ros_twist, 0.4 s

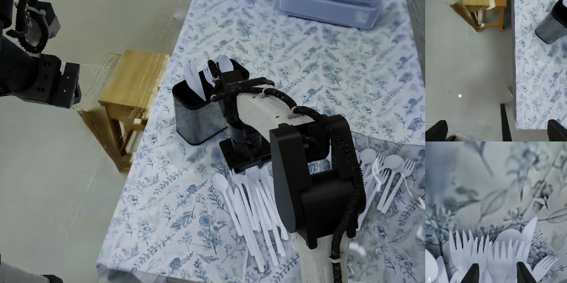R 393 -54 35, 15 -12 -98, 48 -86 18, 34. L 282 278 303, 48 2 -88, 2 -100 -2, 94. Camera -143 -79 777, 62 13 -78, 20 -98 0

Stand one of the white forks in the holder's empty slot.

right_twist: {linear: {x: 0.001, y: -0.002, z: 0.003}, angular: {x: -0.01, y: -0.01, z: -0.01}}
right_gripper: {position: 0.034}
left_twist: {linear: {x: 0.000, y: 0.000, z: 0.000}, angular: {x: 0.00, y: 0.00, z: 0.00}}
left_gripper: {position: 0.094}
